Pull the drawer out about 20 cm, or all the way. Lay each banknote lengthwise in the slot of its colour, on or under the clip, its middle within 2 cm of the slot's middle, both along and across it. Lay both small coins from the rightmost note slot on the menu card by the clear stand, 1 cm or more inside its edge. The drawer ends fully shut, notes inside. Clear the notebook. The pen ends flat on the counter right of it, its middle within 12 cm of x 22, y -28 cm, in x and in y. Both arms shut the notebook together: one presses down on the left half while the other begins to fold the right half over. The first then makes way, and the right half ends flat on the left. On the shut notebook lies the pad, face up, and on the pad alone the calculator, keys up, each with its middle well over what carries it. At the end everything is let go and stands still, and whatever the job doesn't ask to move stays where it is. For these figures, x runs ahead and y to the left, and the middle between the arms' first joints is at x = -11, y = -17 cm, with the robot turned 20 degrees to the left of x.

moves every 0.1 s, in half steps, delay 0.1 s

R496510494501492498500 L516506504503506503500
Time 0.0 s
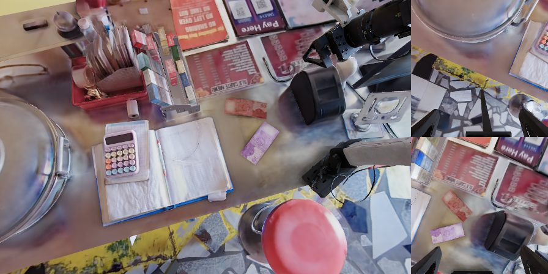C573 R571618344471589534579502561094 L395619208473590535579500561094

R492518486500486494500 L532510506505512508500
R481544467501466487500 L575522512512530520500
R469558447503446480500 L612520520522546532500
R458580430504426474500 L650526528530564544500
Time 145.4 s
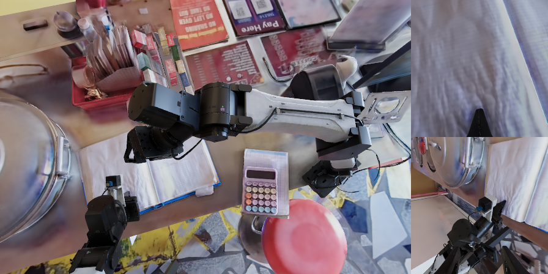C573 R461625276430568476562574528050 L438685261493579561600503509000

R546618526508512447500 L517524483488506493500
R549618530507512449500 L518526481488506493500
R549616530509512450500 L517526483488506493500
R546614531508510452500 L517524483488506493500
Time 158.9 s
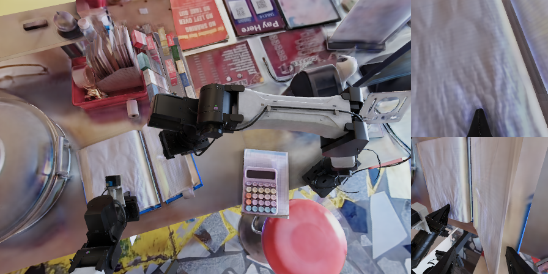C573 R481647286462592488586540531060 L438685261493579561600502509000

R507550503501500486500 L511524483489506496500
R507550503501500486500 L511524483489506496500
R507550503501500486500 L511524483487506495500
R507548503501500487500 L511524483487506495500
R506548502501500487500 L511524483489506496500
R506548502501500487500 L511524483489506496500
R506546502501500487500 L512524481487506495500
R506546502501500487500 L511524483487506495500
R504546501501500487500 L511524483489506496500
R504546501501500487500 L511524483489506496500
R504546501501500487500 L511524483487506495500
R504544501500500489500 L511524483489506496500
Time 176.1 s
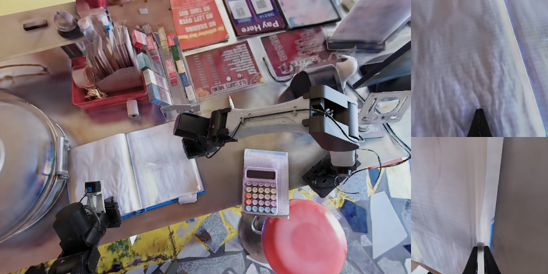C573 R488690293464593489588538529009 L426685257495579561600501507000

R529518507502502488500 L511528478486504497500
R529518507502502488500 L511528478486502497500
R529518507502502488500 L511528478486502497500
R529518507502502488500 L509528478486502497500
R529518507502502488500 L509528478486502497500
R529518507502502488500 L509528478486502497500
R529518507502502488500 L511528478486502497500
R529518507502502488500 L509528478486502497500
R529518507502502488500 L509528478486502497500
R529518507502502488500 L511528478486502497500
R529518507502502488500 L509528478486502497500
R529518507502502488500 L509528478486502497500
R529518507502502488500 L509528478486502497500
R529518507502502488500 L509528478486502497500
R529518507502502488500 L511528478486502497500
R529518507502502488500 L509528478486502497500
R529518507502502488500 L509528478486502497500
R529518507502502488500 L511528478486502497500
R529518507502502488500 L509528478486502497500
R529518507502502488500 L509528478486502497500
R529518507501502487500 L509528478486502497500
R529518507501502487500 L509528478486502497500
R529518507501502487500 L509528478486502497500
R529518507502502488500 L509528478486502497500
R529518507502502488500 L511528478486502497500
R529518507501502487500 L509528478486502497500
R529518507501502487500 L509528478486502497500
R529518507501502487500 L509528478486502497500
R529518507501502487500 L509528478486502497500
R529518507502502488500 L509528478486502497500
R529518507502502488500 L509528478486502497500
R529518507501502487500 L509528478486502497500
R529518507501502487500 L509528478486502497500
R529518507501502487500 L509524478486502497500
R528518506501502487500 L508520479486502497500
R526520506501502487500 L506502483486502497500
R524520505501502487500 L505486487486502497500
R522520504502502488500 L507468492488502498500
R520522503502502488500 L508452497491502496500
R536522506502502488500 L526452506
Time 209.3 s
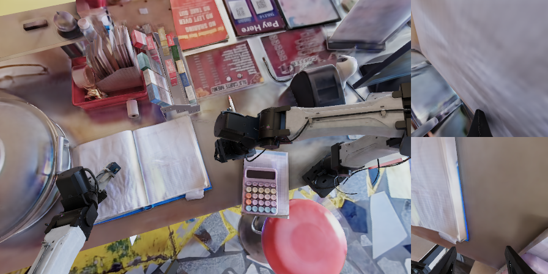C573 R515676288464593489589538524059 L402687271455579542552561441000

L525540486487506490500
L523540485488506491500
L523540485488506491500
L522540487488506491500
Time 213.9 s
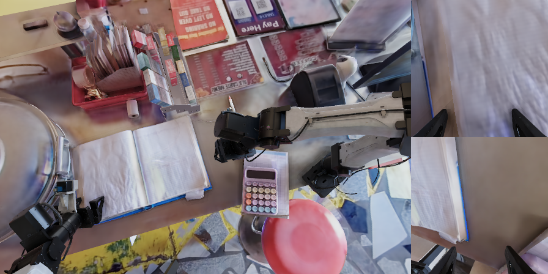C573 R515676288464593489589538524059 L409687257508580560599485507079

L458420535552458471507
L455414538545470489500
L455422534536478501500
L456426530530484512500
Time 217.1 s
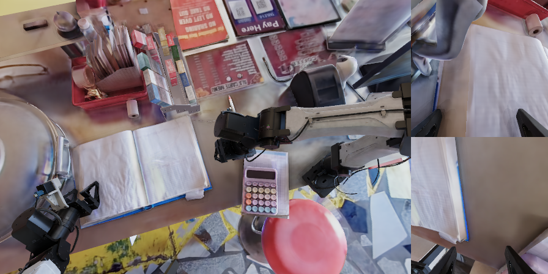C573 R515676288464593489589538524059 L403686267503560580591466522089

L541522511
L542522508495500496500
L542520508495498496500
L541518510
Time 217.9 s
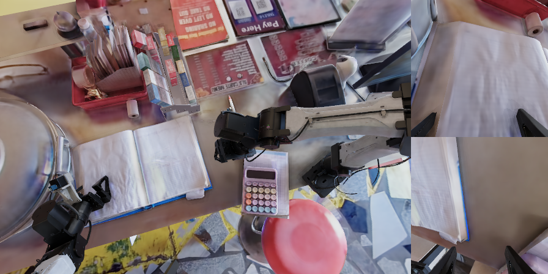C573 R515676288464593489589538524059 L410687271497561579591469527089

L573512511498512489500
L565512508498512489500
L556510505497510490500
L549510502497510490500
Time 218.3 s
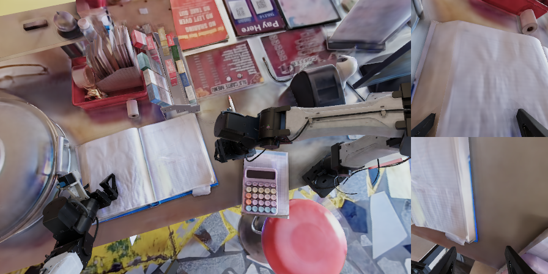C573 R515676288464593489589538524059 L415688273497561579591469527089

L545510500497512490500
L545510500498512489500
L545510500497512490500
L545510500497512490500
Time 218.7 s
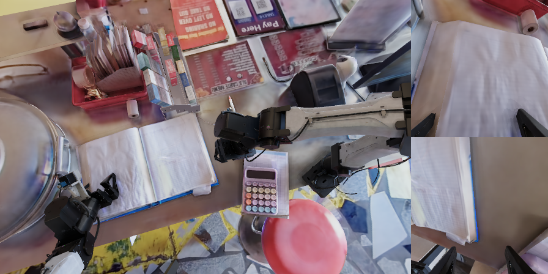C573 R515676288464593489589538524059 L415688273496561579591469528089

L543510500497512490500
L533510498497510490500
L523510496498508493500
L517510494498506493500
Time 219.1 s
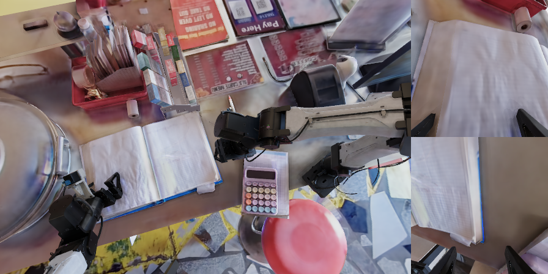C573 R515676288464593489589538524059 L418688274499561579591468526089

L515510495498506495500
L511510494496504494500
L508510495495504496500
L507512494495502496500
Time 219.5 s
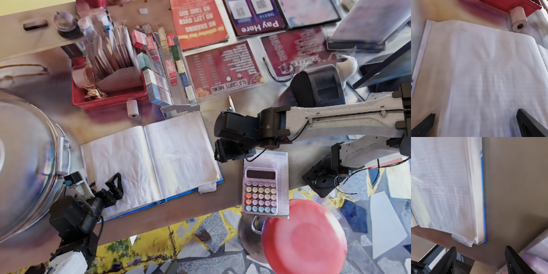C573 R515676288464593489589538524059 L419687274502560580591466523089

L504512495
L502512494
L502512494
L502510494
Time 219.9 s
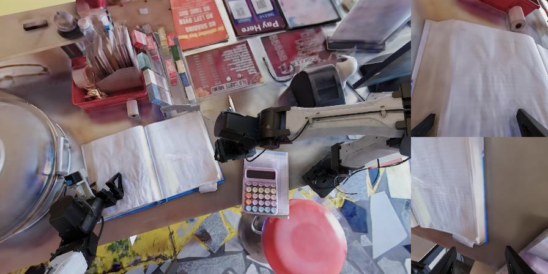C573 R515676288464593489589538524059 L420687274503560580591466523089

L502510494
L501510496
L501510496
L501508496
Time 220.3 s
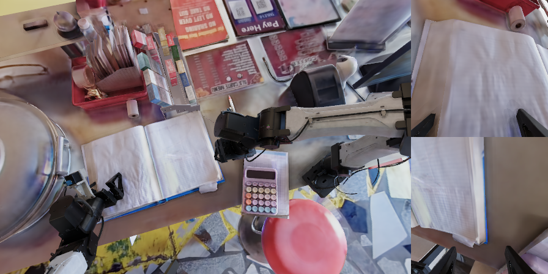C573 R515676288464593489589538524059 L420687274503560580591466523089

L501506498
L499506497
L499506497
L499506497
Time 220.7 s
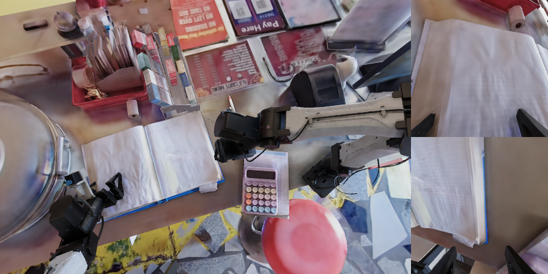C573 R515676288464593489589538524059 L420687274503560580591465523089

L499506497
L499506497
L499506497
L499506497
L499506497
L499506497
L499506497
L499506497
L499506497
L499506497
L499506497
L499506497
L499506497
L499506497
L499506497
L499506497
L499506497
L499506497
L499506497
L499506497
L499506497
L499506497
L499504497
L499506497
L499506497
L499506497
L501506498
L499506497
L499504497
L499504497
L499506497
L501506498
L499506497
L499504497
L499506497
L499504497
L501506498
L499506497
L499506497
L499506497
L499504497
L501504498
L499506497
L499506497
L499506497
L499504497
L499506497
L499504497
L499506497
L499506497
L499504497
L499504497
L499506497
L499504497
L499504497
L498502499
L490492503
L484484507
L480484524
L473484541
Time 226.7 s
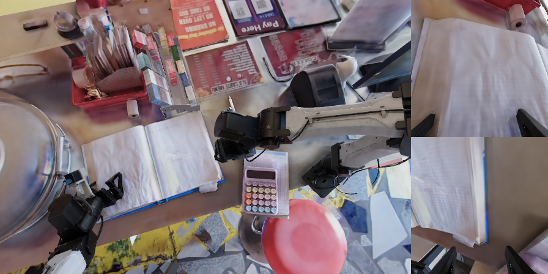C573 R515676288464593489589538524059 L420687274505562579591464523089

L469488557
L464490565506498507500
L468500554507496509500
L471508540506494511500
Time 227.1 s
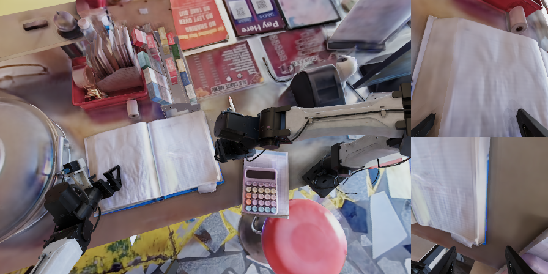C573 R515676288464593489589538524059 L419687281508563577590462522089

L483510528506494511500
L492512525505492510500
L501512524505492510500
L510512525503492510500
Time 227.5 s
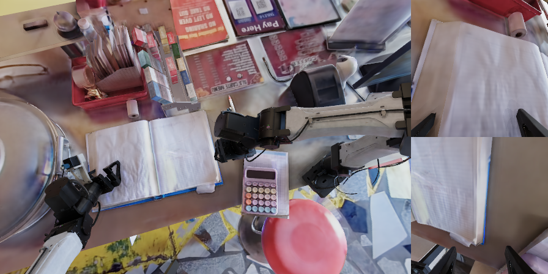C573 R515676288464593489589538524059 L418687284508562578590462521089

L517512524501494509500
L524512522502496507500
L526510521
L530510518
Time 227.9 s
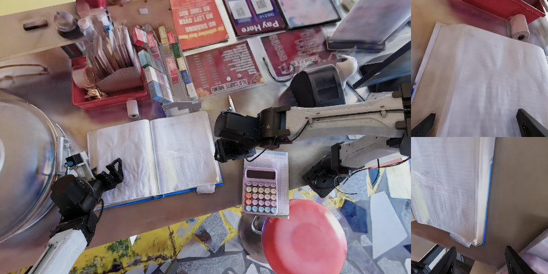C573 R515676288464593489589538524059 L419687286503562579591465524089

L528508515
L527506515
L525492508
L525476503
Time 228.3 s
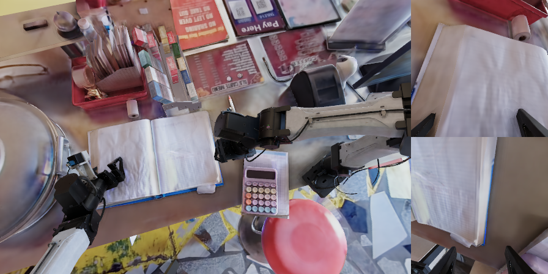C573 R515676288464593489589538524059 L419688287501562579591467525089

L526452495500504500500
L529430486500506500500
L549428468495512509477
L559428458493516519477
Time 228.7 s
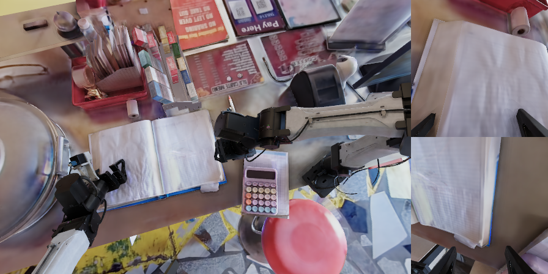C573 R515676288464593489589538524059 L423688283504567574590466526084

L565424459495522530465
L564418469499524540477
L555414474504526545465
L550416476505526547476
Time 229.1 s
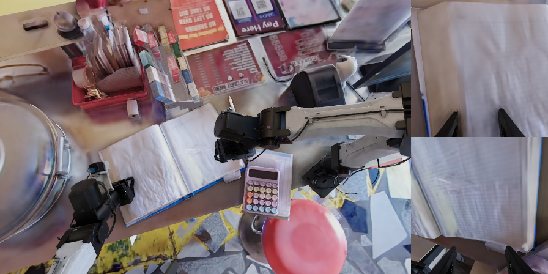C573 R515676288464593489589538524059 L436688270509580559594474522041

L547416479508526546465
L543416484509524544477
L518420503516516536492
L478426519523504535500
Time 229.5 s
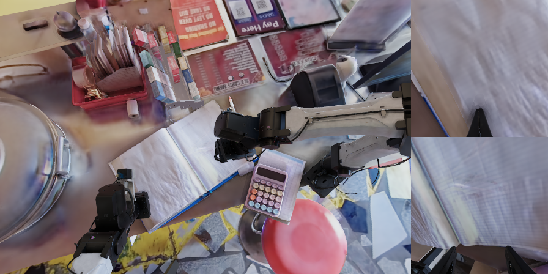C573 R515676288464593489589538524059 L453686260511588546599485505000

L447430537529494531500
L438428549534490528500
L442424555537490527500
L443422557537490525500
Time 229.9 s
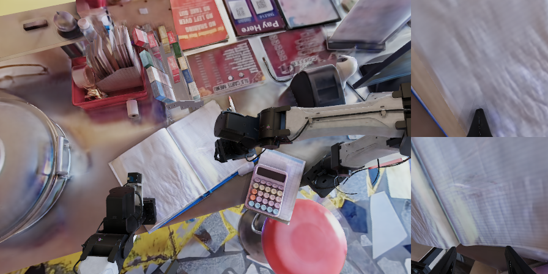C573 R515676288464593489589538524059 L455687256510591541599488501000

L443422557537490525500
L445422560540490524500
L449426560538490523500
L458440552531490519500
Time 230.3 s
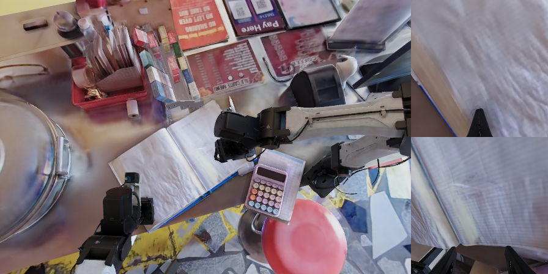C573 R515676288464593489589538524059 L453683258507589545600492501000

L471462540522492515500
L481476531515494510500
L489482524511496504500
L495486518508498501500
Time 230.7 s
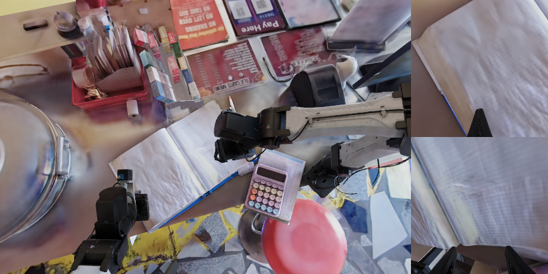C573 R515676288464593489589538524059 L449679262499585553600499504000

L498492510
L500496504
L502500501
hold
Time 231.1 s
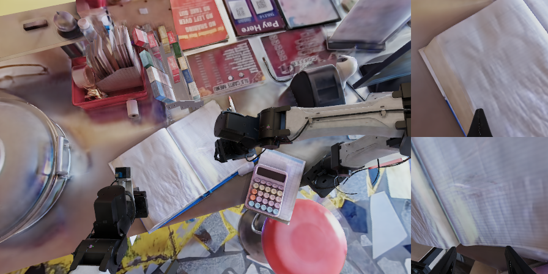C573 R515676288464593489589538524059 L448677264498583556600500504000

L503504497
L503504497
L503504497
L501504496
L501504496
L501504496
L501504496
L501504496
L501504496
L501504496
L501504496
L501504496
L501504496
L501504498
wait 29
R509502504500496500500
R519502507500492500500
R547506516500480500500
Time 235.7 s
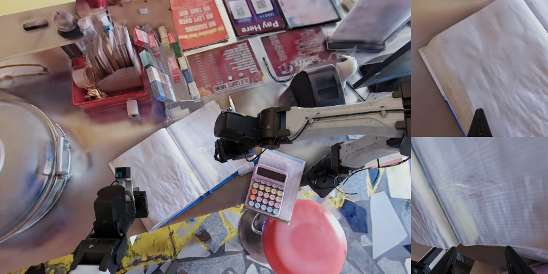C573 R515676288464593489589538525059 L448677264498583556600499504000

R570508523500470500500
R596510529500458500500
R611512530500448500500
R592524516499450497500
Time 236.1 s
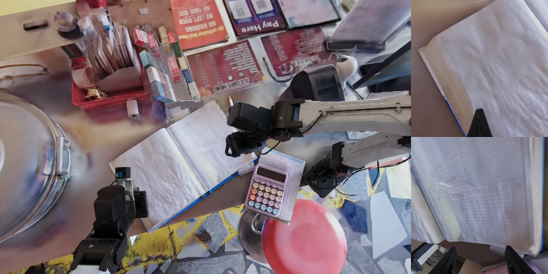C573 R526677294464593487586538534059 L448677264498583556600499504000

R569536503499456497500
R537552488496466499500
R515560482496478499500
R499554487497486501500
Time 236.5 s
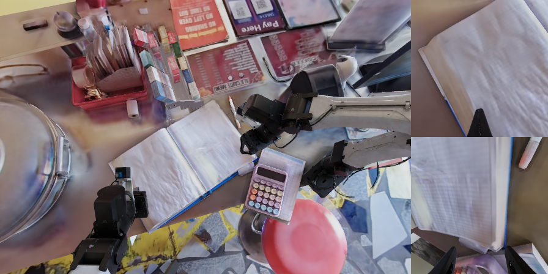C573 R536682296469593481580536548059 L448677264498583556600499504000

R488548491497492503500
R481530488499494504500
R478518485499496504500
R474512473497500503500
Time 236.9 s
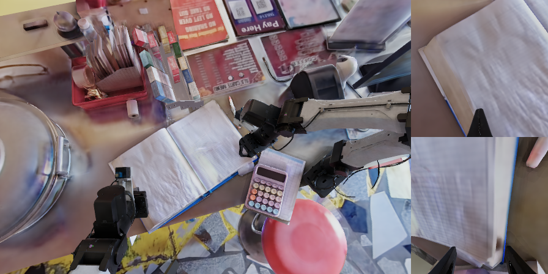C573 R535688295469593480578536550059 L448677264498583556600499504000

R474510468497506501500
R473510464496510499500
R468508460496514500500
R465506457495516502500
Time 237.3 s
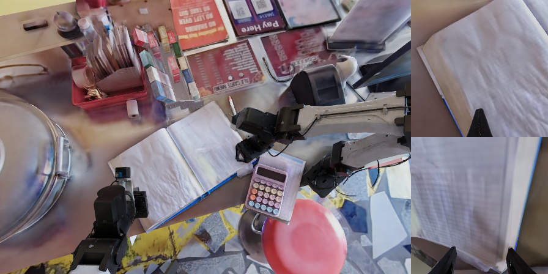C573 R533689291469593482579536550059 L448677264498583556600499504000

R462504455495516502500
R457502456494518504500
R454502459494518504500
R451498460495518507500
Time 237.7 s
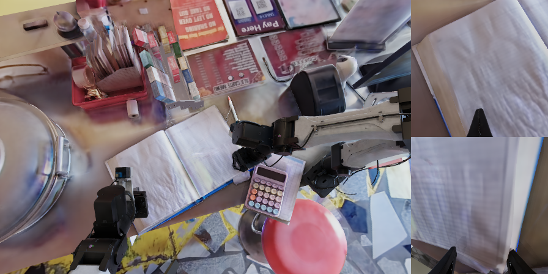C573 R530690284470594484583534545059 L448677264498583556600499504000

R448496458495518507500
R448496456495518507500
R446496456495520507500
R448496456495520509500
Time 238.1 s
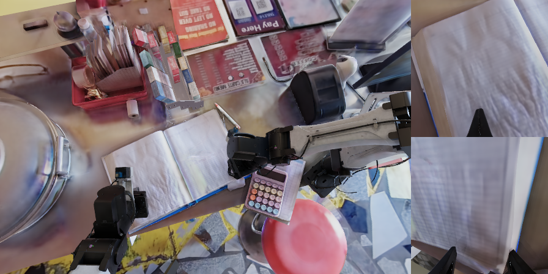C573 R526690279469594487586533538059 L448677264498583556600499504000

R449496459495520509500
R454496465495516509500
R456498470495512509500
R463498479495508509500
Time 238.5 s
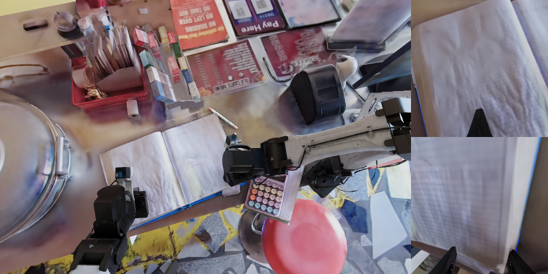C573 R523690274468594490589533532059 L448677264498583556600499504000

R467496485495506509500
R475496488495504509500
R480496490495502509500
R491498495495500509500
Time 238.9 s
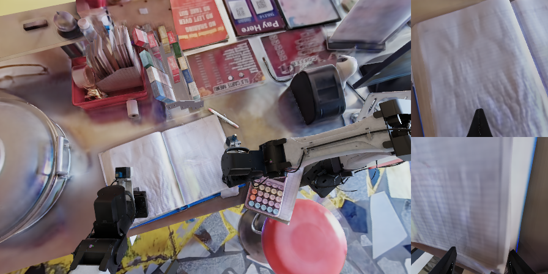C573 R522690273468594491590534528059 L448677264498583556600499504000

R503498497496498509500
R509498499497498507500
R514498501496498505500
R513500501
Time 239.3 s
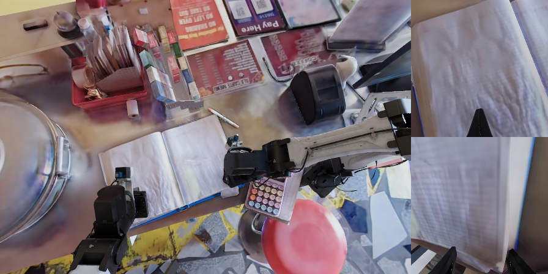C573 R523689273465593489589537528059 L448677264498583556600499504000

R508502501
hold
hold
hold
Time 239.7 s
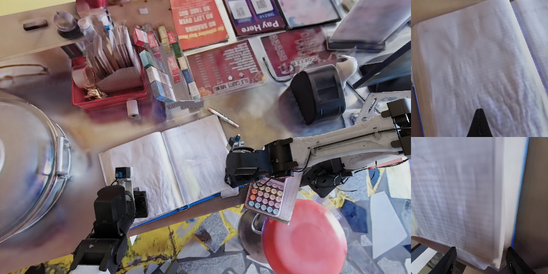C573 R523689272465593488589537528059 L448677264498583556600499504000

R504502501
hold
hold
hold
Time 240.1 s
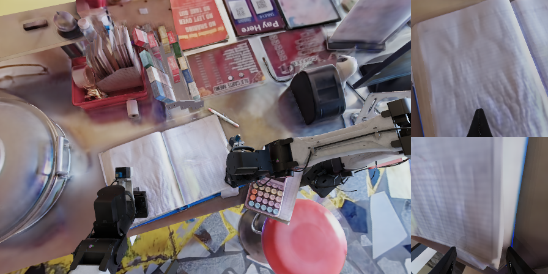C573 R524689272465593488588537528059 L448677264498583556600499504000

hold
hold
hold
hold
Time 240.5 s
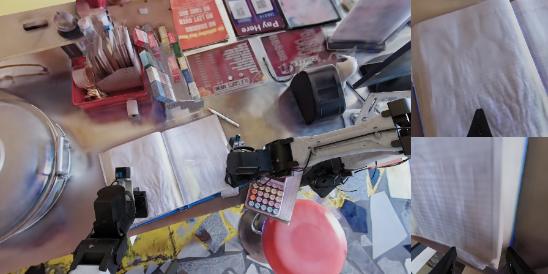C573 R524689272465593488588538529059 L448677264498583556600499504000

hold
hold
hold
hold
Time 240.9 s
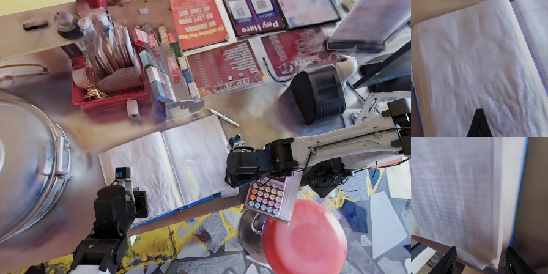C573 R524689272465593488588538529059 L448677264498583556600499504000

hold
hold
hold
hold
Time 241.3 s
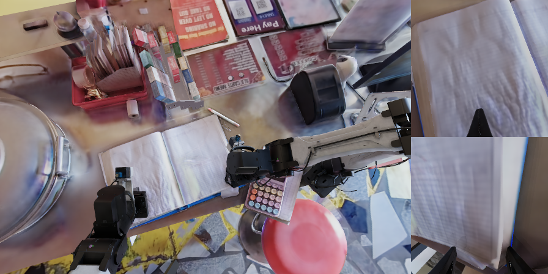C573 R524689272465593488588538529059 L448677264498583556600499504000

hold
hold
hold
hold
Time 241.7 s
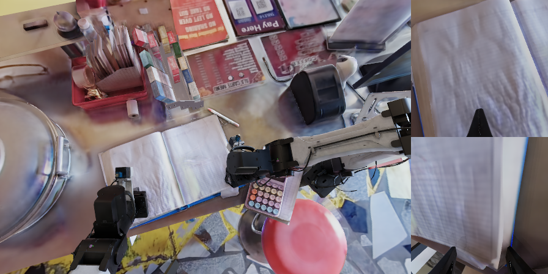C573 R524689272465593488588538529059 L448677264498583556600499504000

hold
hold
hold
hold
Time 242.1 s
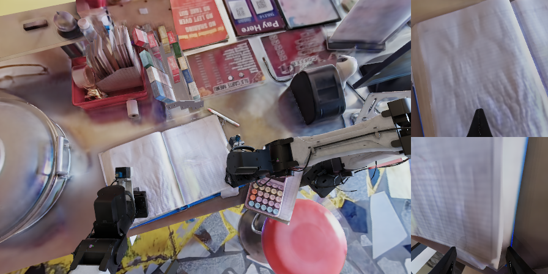C573 R524689272465593488588538529059 L448677264498583556600499504000

hold
hold
hold
hold
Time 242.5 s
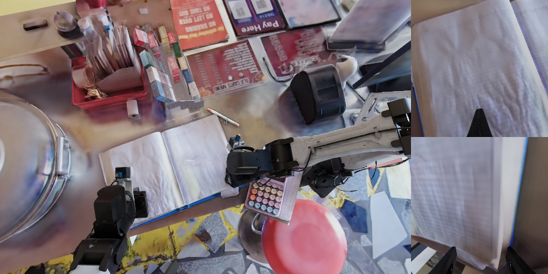C573 R524689272465593488588538529059 L448677264498583556600499504000

hold
hold
hold
hold
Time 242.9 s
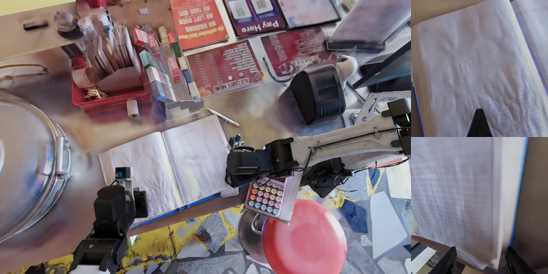C573 R524689272465593488588538529059 L448677264498583556600499504000

hold
hold
hold
hold
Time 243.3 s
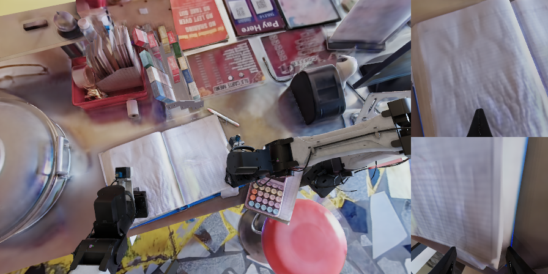C573 R524689272464593488588538529059 L448677264498583556600499504000

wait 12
R500498500 L504502500
R500496500 L511506498
R497486507 L527514497
R497478514 L538522495
R489478539 L553530495
R478482556500494500500 L555534496
R474488567499490502500 L536532501
